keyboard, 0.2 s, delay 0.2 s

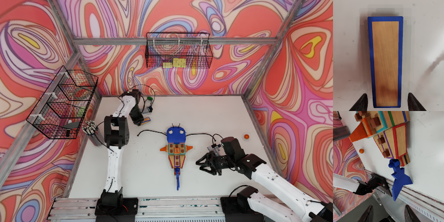R 165 755 269, -80 60 8, 54 77 -35, 39. L -190 856 597, 1 100 1, 49 0 -87, 50. Camera 891, 0 78 63, 100 0 0

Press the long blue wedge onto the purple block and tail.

R> x1 L> f1
